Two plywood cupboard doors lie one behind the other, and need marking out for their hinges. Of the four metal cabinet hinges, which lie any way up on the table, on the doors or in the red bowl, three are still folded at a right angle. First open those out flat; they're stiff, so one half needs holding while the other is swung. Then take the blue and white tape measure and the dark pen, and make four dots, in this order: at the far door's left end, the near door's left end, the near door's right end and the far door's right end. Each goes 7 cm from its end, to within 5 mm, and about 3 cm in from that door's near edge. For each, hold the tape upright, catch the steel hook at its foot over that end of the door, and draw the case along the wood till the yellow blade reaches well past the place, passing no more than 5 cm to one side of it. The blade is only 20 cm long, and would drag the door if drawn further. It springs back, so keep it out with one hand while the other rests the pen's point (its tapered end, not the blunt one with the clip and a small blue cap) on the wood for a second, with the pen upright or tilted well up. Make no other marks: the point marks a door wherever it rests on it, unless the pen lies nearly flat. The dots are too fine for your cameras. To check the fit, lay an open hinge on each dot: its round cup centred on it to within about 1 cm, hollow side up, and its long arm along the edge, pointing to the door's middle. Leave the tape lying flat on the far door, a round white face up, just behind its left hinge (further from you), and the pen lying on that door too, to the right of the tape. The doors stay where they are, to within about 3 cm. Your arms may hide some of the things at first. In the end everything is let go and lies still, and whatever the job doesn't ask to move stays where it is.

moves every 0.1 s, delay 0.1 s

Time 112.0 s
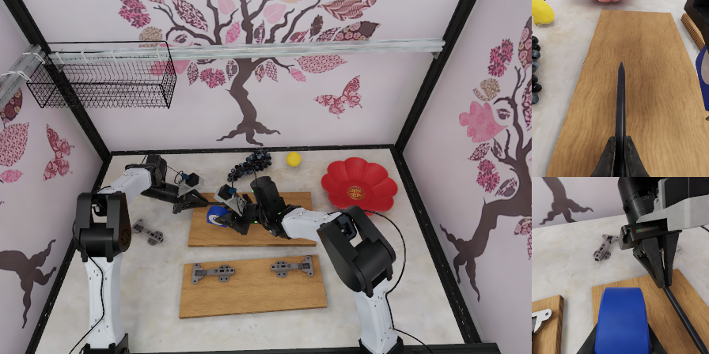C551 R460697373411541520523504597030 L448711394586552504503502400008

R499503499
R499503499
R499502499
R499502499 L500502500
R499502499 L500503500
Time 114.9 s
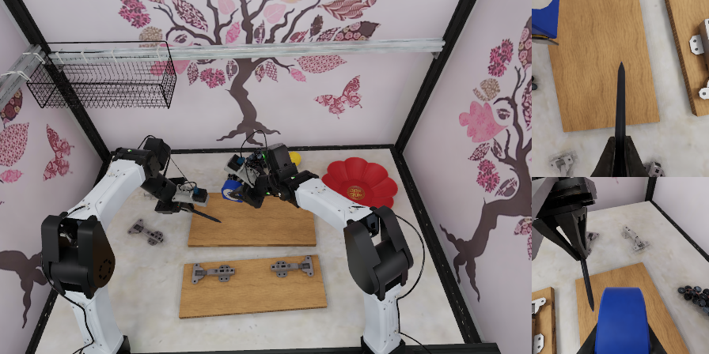C551 R470682384420554524529500596030 L442692374540591507478517404008

R461526487499488498490 L473488474508505531493
R471517489499491500490 L476491482506503524493
R469516489500491501490 L476490483506504524493
R465515491501490503490 L475490482506504526493
R469510494501492503490 L478492483505503522493
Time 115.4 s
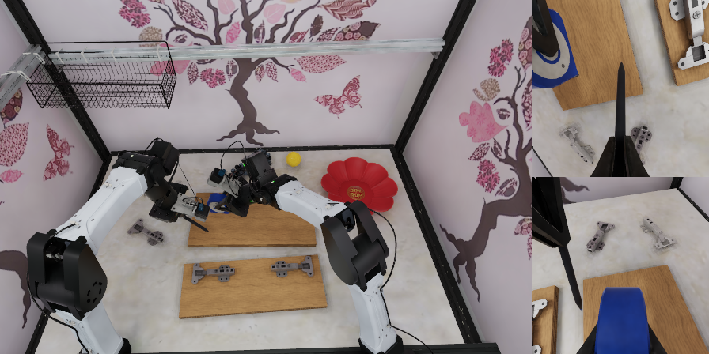C551 R460691380420558514519502598030 L439688367517598513467518407008

R467513492501491504490 L479489483506503522493
R469512491501491503490 L478488485506503521493
R469510493501492504490 L478489485506503521493
R476507494501493503490 L481490489505502517493
R479506493501494503490 L482491491504501515493
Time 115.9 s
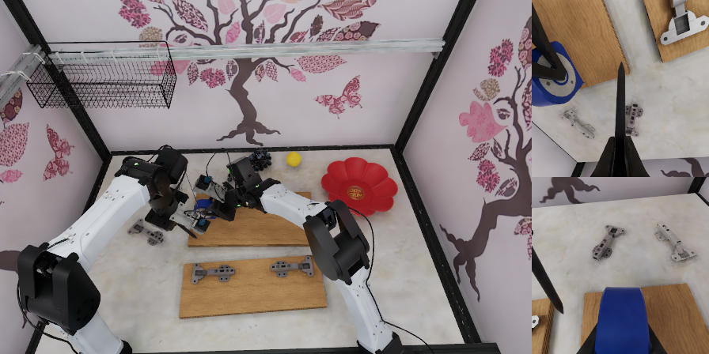C551 R448697378418556507510502600030 L435685361496598518458514410008

R481505494501494503490 L483493493504500513493
R481505495501494503490 L484493492503501513493
R482506494501495503490 L486493492503501511493
R484506493500495502490 L487492494504500510493
R487505493500496502490 L487493494503500509493
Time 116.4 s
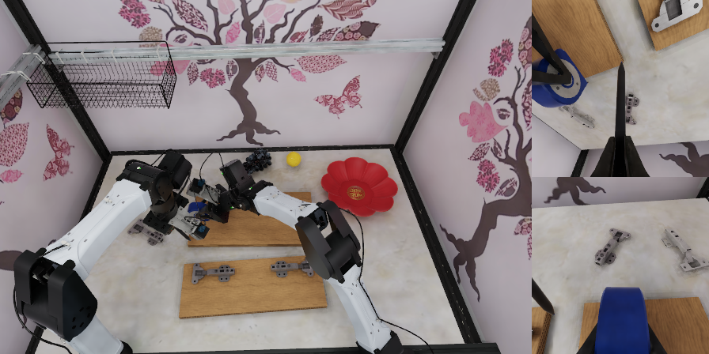C551 R444699378416555504506501600030 L433684359488597520455512411008

R486504494500496502490 L488493495503500509493
R486505494500496502490 L488493495503500508493
R486505495500495502490 L488494495503500508493
R488505494500496502490 L489494496502499507493
R491504494500496501490 L490494497502499506493
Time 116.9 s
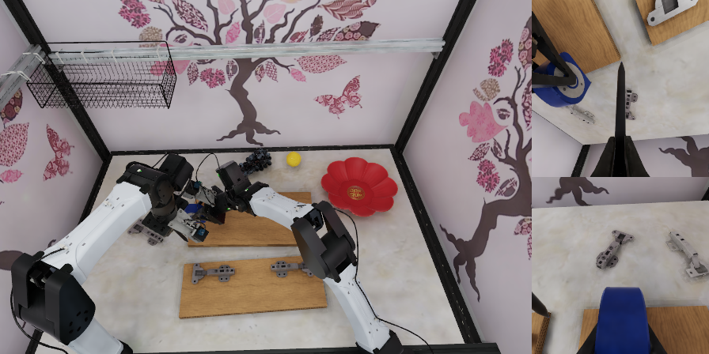C551 R441701377416554503504501600030 L433683358484596521454512412008

R493502494500497501490 L490495498502499506493
R494502495 L491495498502499506493
R494503494 L492495498502499505493
R494503494 L494496498501499503493
R494502495 L496498499
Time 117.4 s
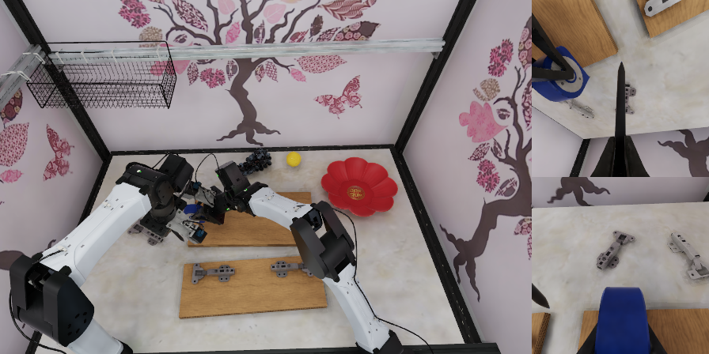C551 R440701377416554502502501600030 L431682357479595523453511412008

R496502497 L498500499
R498500499
hold
R500498502
R501499501
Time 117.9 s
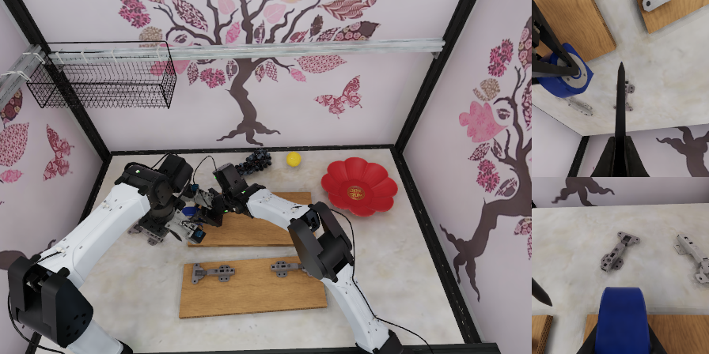C551 R439702375415553500500501600030 L430682357478595523454511412008

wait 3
R501504501
R501508501
R501517500500499500490
R502526500
R503534498499499500490
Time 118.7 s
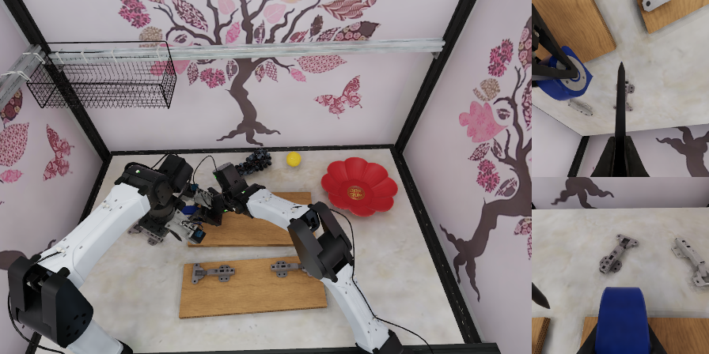C551 R438702376414552500500499600030 L430682357478595523454511412008

R504538497
R504531498
R504521500
R503512500
R504508500
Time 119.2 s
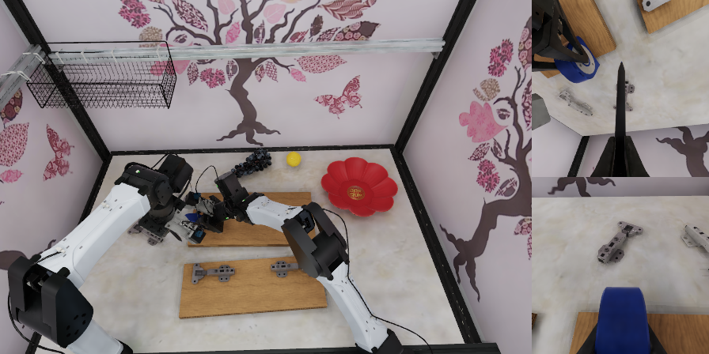C551 R438711375414552499499500600030 L430682357478595523454511412008

R505509499 L504501503
R506510498 L507502505500501501493
R509511498 L513503509500501502493
R511510499 L519503514500501503493
R517507498 L526503519501500504493
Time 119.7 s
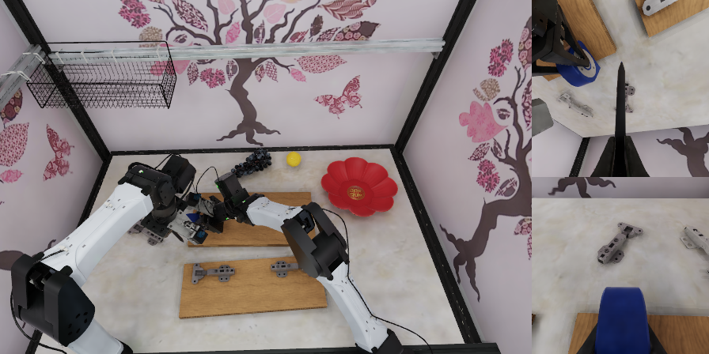C551 R438712375414551499498499600030 L432683357478595522453509412008

R521502500 L528502522502500505493
R533500501 L528502522502499506493
R544500501 L527502522501499507493
R552501501499502497490 L523504519501499507493
R554500501499502496490 L520506516500499506493
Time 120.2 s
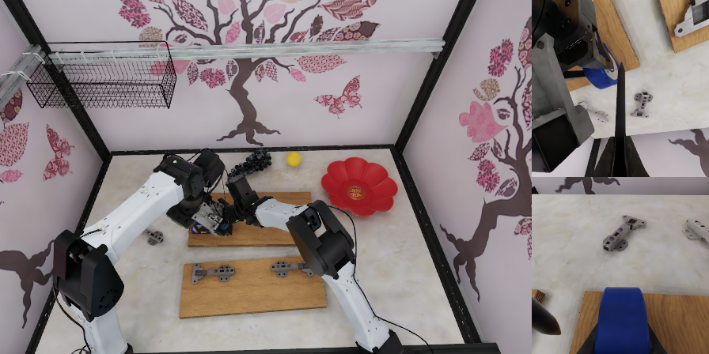C551 R446713374413549497497500600030 L445684366474594524450508414008

R540500501499502496490 L510505509500499505493
R538500500499501496490 L506508507500499504493
R536500498499501496490 L503510505500499504493
R538500497499501496490 L504512506500499503493
R533500497498502496490 L505512506500500503493
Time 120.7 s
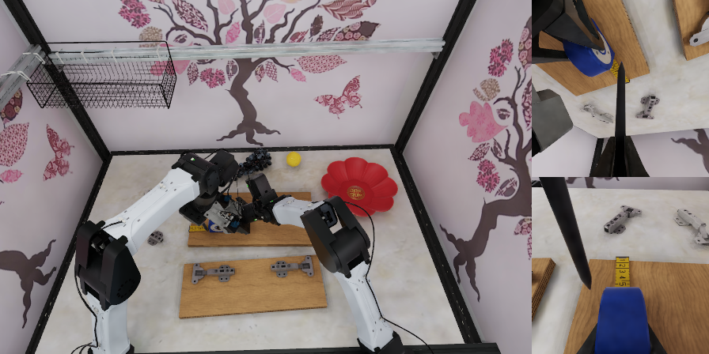C551 R459713376413549498497498600030 L449687368470593523451506413008

R529500497498502496490 L504512506
R526500496497502496490 L503511506
R525500496497502496490 L502512506
R523500496497502496490 L502513505
R522500496497502496490 L502512505
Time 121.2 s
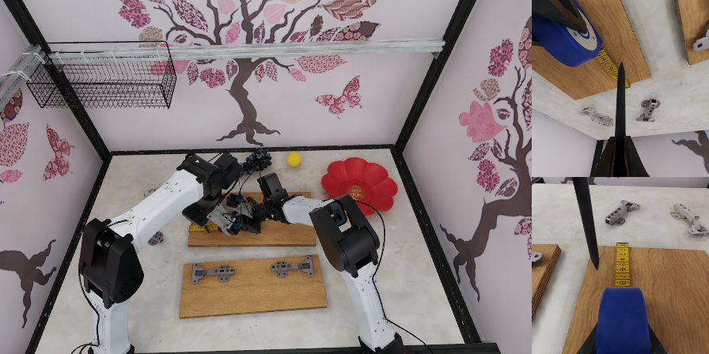C551 R466713376413549498497497600030 L450690369470593523451505413008

R519500496497502496490 L502511505
R519500496496502496490 L502510504
R520500496496502496490 L501511504
R520500495496502496490 L501512504
R518500495496502496490 L501510504
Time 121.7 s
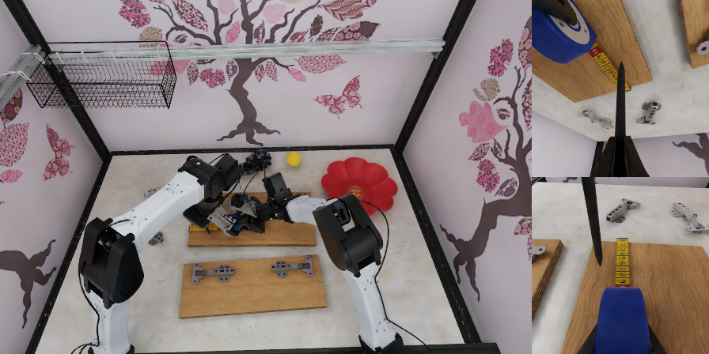C551 R469713376413549498496497600030 L450692369470592523451505413008

R516500495496503496490 L502507504
R513500495496503496490 L501506504
R512500495496503496490 L501506504
R511500496497502496490 L501506503
R511500496497502496490 L501506503
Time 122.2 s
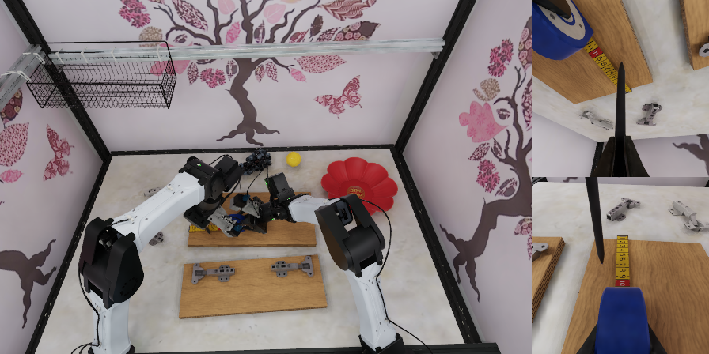C551 R471713376413549498496497600030 L450693369470592523451506413008

R510500496497502496490 L501505503
R506500497498502497490 L500504502
R502499499 L500502501
hold
hold
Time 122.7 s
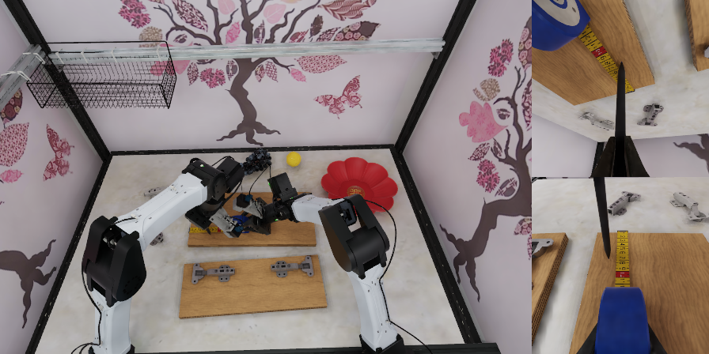C551 R474713375415552498498501600030 L450694370468592523451505413008

hold
hold
L500500500
L500502499
hold
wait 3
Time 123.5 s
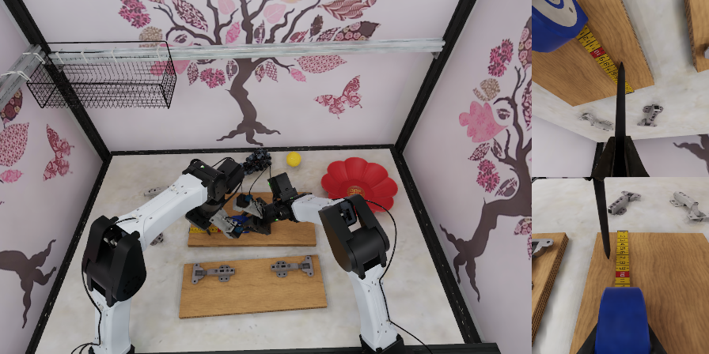C551 R474713375415552498498501600030 L450695370468592523451504413008

hold
L500499500
L500500500
L500501500
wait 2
L500500500
L500501500
hold
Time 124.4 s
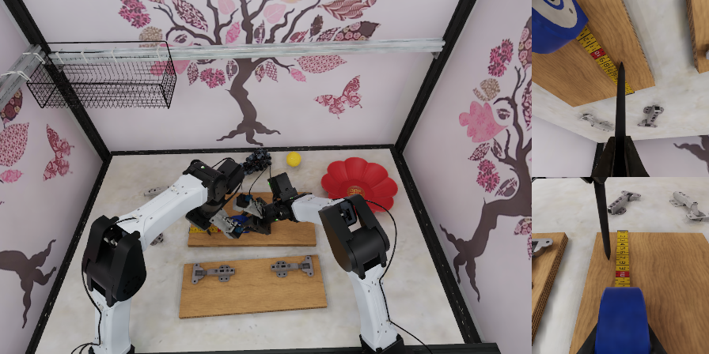C551 R474713375415552498498501600030 L450696370468592523451505413008

L500501500
hold
L500502500
L500502500
L500502500
L500502501
L500502500
L500502500
L500502500
L500502501
L501502501
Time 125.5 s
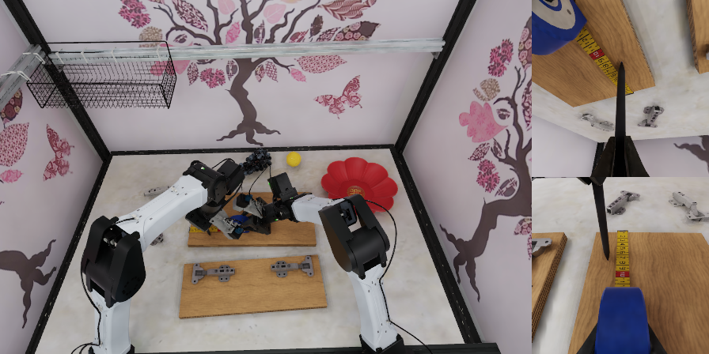C551 R474713375415552499499500600030 L450696370468592524450505413008

L501502500
L501502500
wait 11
L500495500
L500489500
L497479498
L493468495
L482462486
L472459479
L471461479
R499500499 L466464474
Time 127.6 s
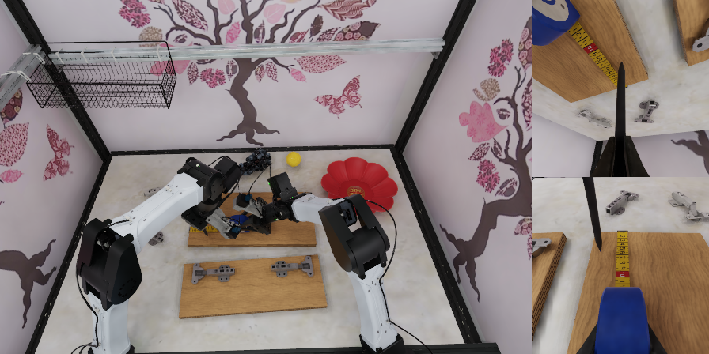C551 R474713375415552499499500600030 L447691367468592522450504413008

R498500499 L465471471
R498500500 L469479474
R491499501 L475479476502504500493
R483498501 L479480476502506500493
R470499501 L485484474502508500493
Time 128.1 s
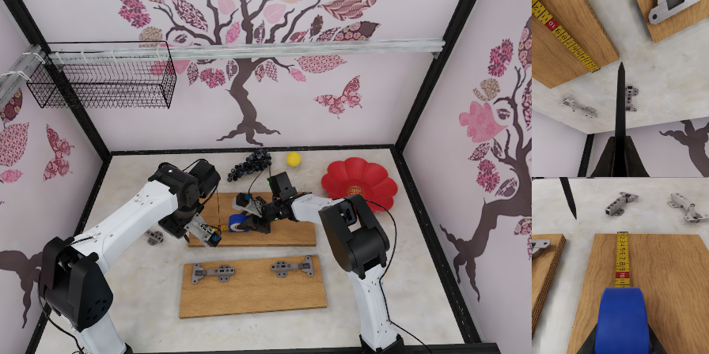C551 R473712376414552499499500600030 L437686357467592522449502414008

R460503500 L491483477503509499493
R468510500 L496485486503508498493
R468517500497502498490 L499487487503508499493
R467520499496502497490 L502488487503508499493
R465518500496502498490 L502488485503508499493
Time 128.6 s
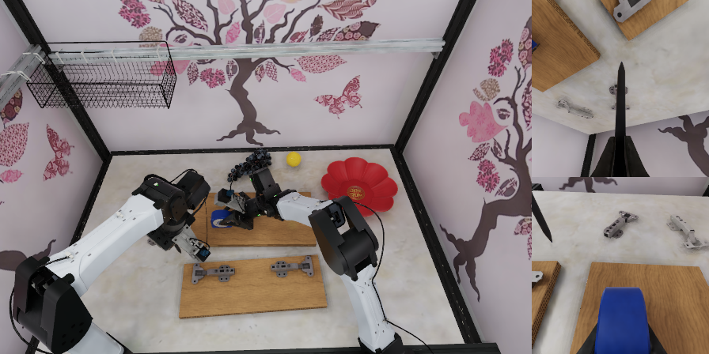C551 R459707377413550500498497600030 L433685350468592523443501418008

R459515497497501498490 L501486483503509499493
R457515496497501498490 L500487482503509498493
R466516498497501498490 L500487484502508499493
R472519497496502497490 L500488483502509499493
R478521497495502496490 L501489481502510499493
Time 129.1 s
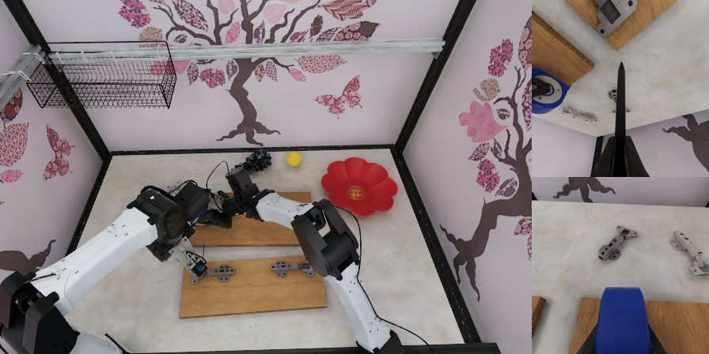C551 R444706376413549500498496600030 L434685344471592526435501424008

R485522498496502496490 L500490476502511499493
R491522497496501496490 L501489476502512499493
R497520495496500496490 L501489477502512499493
R498516496496500496490 L500490477502512499493
R498506496497500497490 L500491476501511499493
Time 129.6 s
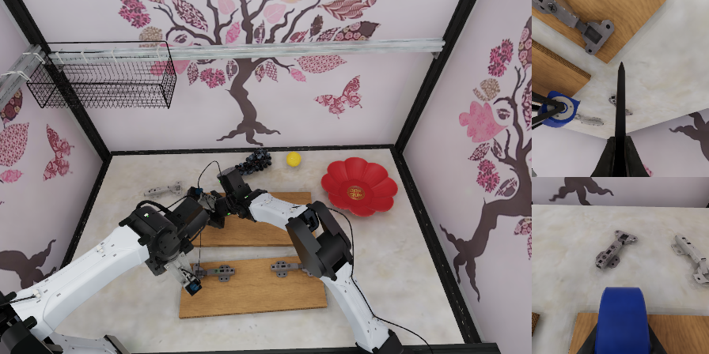C551 R439706377413549501499497600030 L435685336474592530425500434008

R499498496497500497490 L500491476501511499493
R499489491497500497490 L500491475501511499493
R499479488498500498490 L498492474500511500493
R499476476 L496492474500511500493
R499472465500498500490 L496492475500510501493
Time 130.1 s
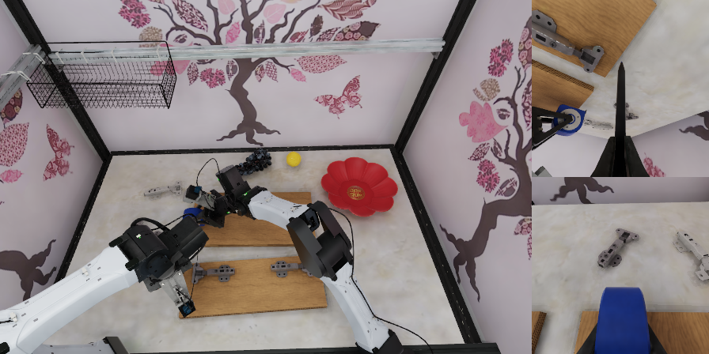C551 R440705376415552500500500600030 L437685328479592533417501444008

R499479454 L495493476500509501493
R499491450 L495493478499508501493
R499502451501498500490 L494494480499507501493
R500506453 L494493481500507501493
R500504456502499501490 L494494481500507500493
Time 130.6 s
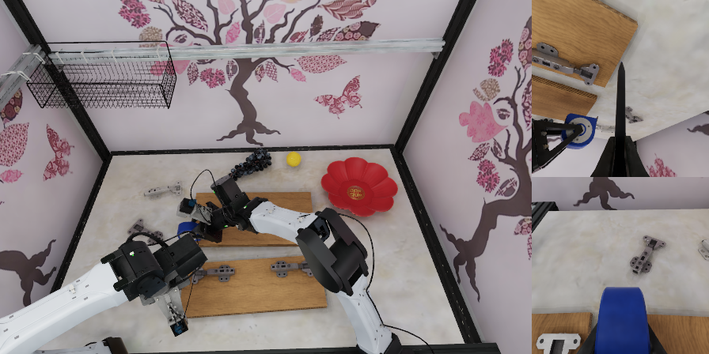C551 R440698360415553496497502600030 L438685321482592535411500455008

R499499457503499502490 L494494481500506500493
R497494470503500503490 L493493485500504500493
R497494470503500504490 L493493485500504500493
R499497467503500503490 L493494485500504500493
R501501462502500502490 L493494484500504500493
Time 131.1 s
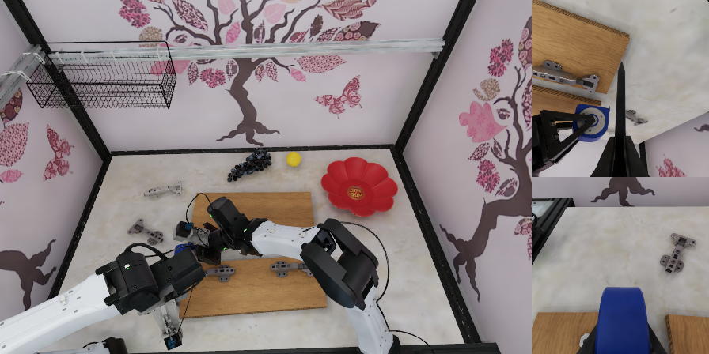C551 R441700343416553494494502600030 L439686315486592536407499464008

R499500467 L493494486500503500493
R498497474502500503490 L493494487500502500493
R499497481503501503490 L493494489500502500493
R501498483502501503490 L492494489
R500499483502501502490 L492493491500501500493
